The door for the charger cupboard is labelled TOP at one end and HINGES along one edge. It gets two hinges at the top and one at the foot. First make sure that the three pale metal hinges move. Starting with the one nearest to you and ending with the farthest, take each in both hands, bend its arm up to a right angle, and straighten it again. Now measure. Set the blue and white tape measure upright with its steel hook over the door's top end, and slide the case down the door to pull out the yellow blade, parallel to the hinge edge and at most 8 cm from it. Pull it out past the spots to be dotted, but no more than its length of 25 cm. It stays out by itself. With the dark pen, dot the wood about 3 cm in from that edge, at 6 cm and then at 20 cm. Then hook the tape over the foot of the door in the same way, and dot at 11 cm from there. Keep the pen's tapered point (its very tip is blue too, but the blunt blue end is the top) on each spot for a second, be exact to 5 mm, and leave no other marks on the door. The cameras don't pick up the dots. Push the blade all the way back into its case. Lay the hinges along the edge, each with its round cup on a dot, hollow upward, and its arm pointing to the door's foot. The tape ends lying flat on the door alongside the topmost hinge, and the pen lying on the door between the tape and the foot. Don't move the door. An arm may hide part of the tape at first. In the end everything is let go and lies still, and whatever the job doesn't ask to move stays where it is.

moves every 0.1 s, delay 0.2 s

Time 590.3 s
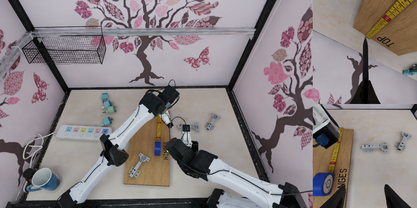C551 R528689341506561579600497495062 L500686392497575566412530462008

R498493503 L506514513506499503493
R499494502 L505509512506498502493
R499494502 L504506511506498502493
R499494502 L503503509506498502493
R499494502 L502500508506498502493
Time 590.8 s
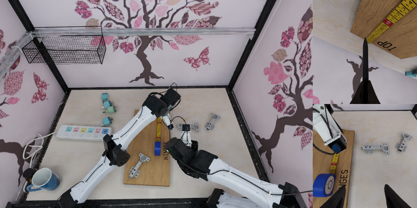C551 R527688341505561579600498495062 L502693394496575566411528463008

R499494502 L501498508506498502493
R499495502 L501498508506498502493
R500498501 L500498508505498502493
L500496508506498501493
L500493507506498501493
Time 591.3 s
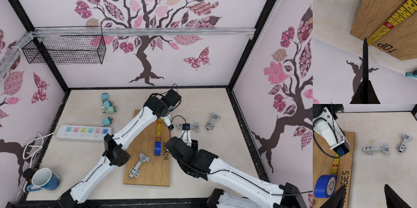C551 R527687342505560580600499495062 L502695394495575566411527463008

L500487508507498500493
L500488507507498500493
L500488507507498500493
L500487507507498500493
L500486507507498500493
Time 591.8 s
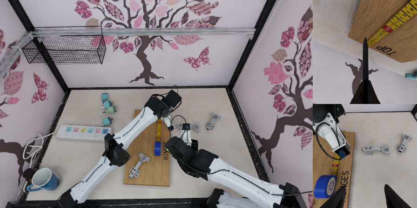C551 R527687342505560580600499495062 L502696394495576565411526463008

L500487507507498500493
L500487507507498500493
L499486507507498500493
L499486507507498500493
L499486507507498500493
L499486507507498500493
L499486507507498500493
L499486507507498500493
L500486506506499500493
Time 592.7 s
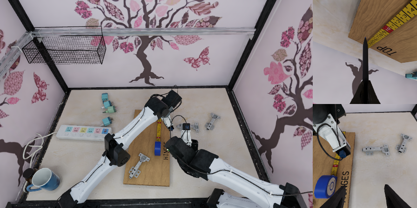C551 R527687342504560580600499495062 L502697394494575566411526463008

L501489505505499499493
L501492503503500499493
L501493501
L501494501
L500495500
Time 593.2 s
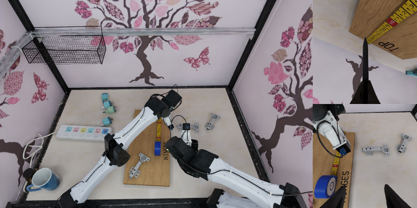C551 R527687342504560580600499495062 L502694396494572569411527463008

L500496500
hold
L499506499
L499509499499500503493
L499509499
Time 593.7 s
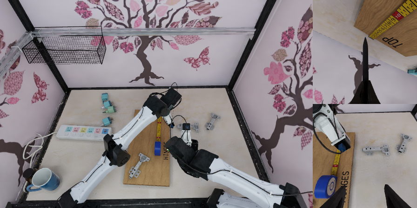C551 R527687342504560580600499495062 L502691396496571571412531464008

L499509499
L500511499
L500515499497500503493
L500516500497500503493
L500516500497500503493
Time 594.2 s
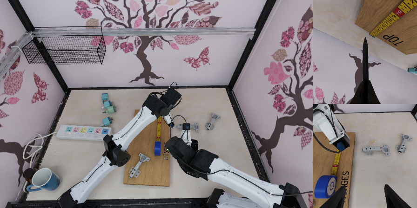C551 R527687342504560580600499495062 L502689396496570572412531464008

L501508500
L501505501
L501506501
L501505500
L501502501
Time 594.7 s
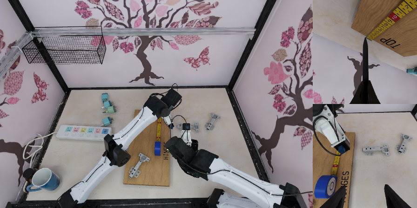C551 R527687342504560580600499495062 L502693396494571570411528463008

L501502501
L501503500
L501504500
L501507499
L502515498
L501526497498500502493
L502530497496498503493
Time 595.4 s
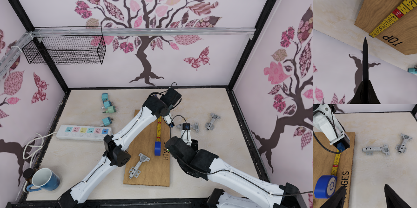C551 R527687342504560580600499495062 L502689396496570572412532464008

L502522498497498502493
L501514499
L500511500
L499511500
L499511500
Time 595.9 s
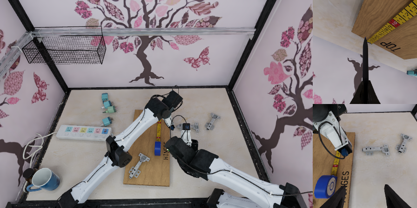C551 R527687342505560580600499495062 L503694395494571570411528464008

L499510500
L499511500
L499511500
L499510500
L499510500
L499511500
L499511500
L499511500
L499510500
L499510500
L499510500
L499511500
L499511500
L499510500
L499510500
L499510500
L499511500
L499510500
L500510500
L499510500
L499494499501499499493
L498477498503499496493
L497461497505499494493
L495446495508499491493
L495439495508499490493
L494440494508499490493
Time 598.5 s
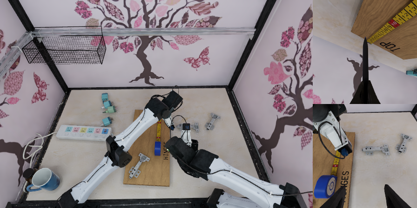C551 R527687342505560580600499495062 L503692395494571570412530463008

L495455495507499492493
L496469496505499495493
L497479497503500496493
L498481497503500496493
L499481498503500496493
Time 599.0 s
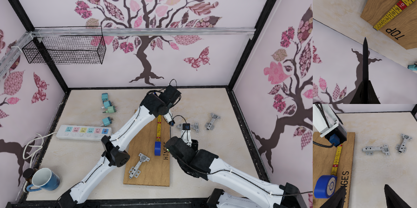C551 R527687342505560580600499495062 L502682394498567574414536464008

L499481498503500496493
L499481498503500496493
L499481498503500496493
L499481498503500496493
L499481498503500496493
L499482498503500496493
L499486498502500497493
L500492499502500497493
L500498500
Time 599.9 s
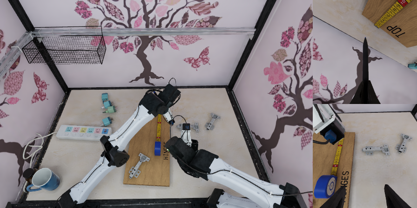C551 R527687342505560580600499495062 L501678394499566575414538465008

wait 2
L501500501
L503499502
L505498504
L507498505502500498493
L508500506
L509504507503501498493
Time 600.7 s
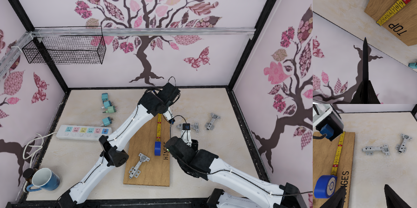C551 R527687342505560580600499495062 L501675394500565576415540465008

L508514505501501499493
L505519503501501500493
L503528501
L501541498497501504493
L499541498499501503493
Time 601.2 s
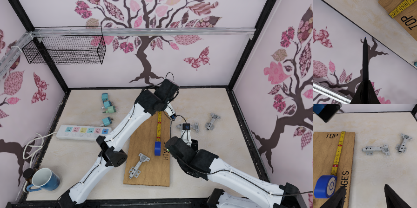C551 R527687342505560580600499495062 L503668394504560580418548468008

L498537497
L498534498
L498533499502502501493
L498532500502503501493
L498529499503503500493
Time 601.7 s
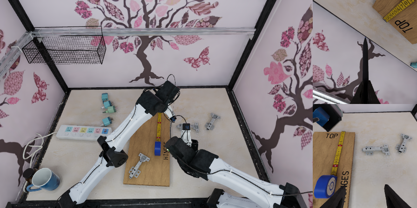C551 R527687342505560580600499495062 L502671393502563578418545466008

L497519498504504499493
L496506496505504497493
L495498495507504496493
L495497495507504496493
L495497495507504496493
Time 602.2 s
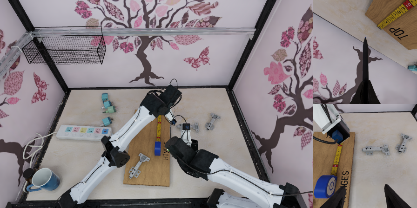C551 R527687342505560580600499495062 L503679394499565576416540464008

L495497495506504495493
L495497495506504495493
L495497495506504496493
L495497495506504496493
L495497495506504496493
L495497495506504496493
L495497495506504496493
L495498495506504496493
L495497495506504496493
L495497495506504496493
L495498495506504496493
L495498495506504496493
L495498495506504496493
L495498495506504496493
L495498495506504496493
L495498495506504496493
L495498495506504496493
L495498495506504496493
L503492502501500499493
L506490504
L504498503501501500493
L503521502496501505493
L503551503491501511493
L503567503487501515493
L503569503487500515493
